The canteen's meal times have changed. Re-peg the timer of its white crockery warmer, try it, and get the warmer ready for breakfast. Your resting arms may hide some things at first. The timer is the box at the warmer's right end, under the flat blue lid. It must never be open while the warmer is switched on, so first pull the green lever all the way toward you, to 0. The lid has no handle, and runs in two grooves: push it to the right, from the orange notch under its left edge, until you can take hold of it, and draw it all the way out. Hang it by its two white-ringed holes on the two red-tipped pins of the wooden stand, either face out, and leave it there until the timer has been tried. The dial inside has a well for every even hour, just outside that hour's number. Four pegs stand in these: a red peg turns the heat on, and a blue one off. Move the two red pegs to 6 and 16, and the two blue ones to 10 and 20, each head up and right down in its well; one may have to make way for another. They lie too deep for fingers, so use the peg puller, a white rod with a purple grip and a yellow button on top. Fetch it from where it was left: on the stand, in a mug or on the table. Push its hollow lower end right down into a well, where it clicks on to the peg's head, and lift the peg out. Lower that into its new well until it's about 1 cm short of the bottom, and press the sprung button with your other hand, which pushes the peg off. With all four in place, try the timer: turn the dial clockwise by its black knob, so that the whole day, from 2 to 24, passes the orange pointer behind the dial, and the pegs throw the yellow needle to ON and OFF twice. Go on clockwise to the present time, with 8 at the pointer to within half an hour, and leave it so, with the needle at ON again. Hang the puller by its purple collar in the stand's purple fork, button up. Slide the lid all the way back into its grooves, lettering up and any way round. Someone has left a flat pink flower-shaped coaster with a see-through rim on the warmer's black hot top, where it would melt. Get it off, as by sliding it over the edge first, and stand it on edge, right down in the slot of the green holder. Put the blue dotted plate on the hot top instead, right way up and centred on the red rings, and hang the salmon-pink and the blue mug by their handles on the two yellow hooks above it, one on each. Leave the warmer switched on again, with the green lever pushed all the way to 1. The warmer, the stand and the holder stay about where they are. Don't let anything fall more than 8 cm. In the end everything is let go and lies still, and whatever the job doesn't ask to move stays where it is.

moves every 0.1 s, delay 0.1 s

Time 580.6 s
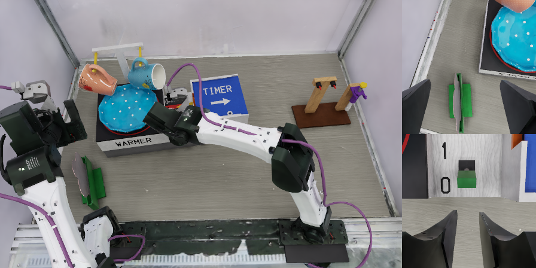C559 R479698372492571570599498513000 L404658355477550583597502526087

R498511510
R498514514500499502500
R499517516
R498517518
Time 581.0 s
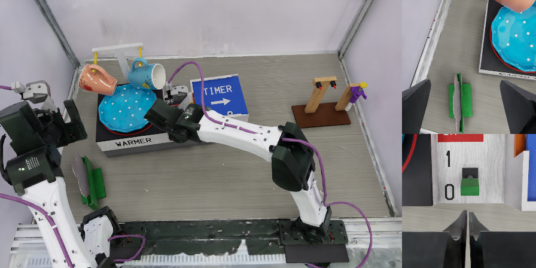C559 R478697375489570570599502513000 L404658355477550583597502526087

R498516521
R497517516
R494516517
R493515516
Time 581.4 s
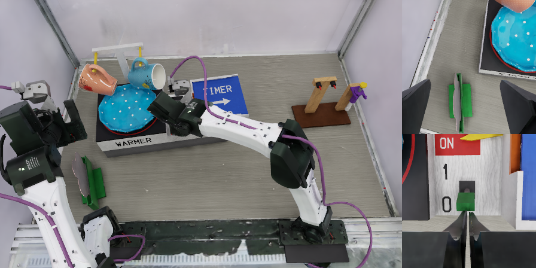C559 R478697379489570570599502514000 L404658355477550583597502526087

R494514519
R497515518
R498516517
R499517516
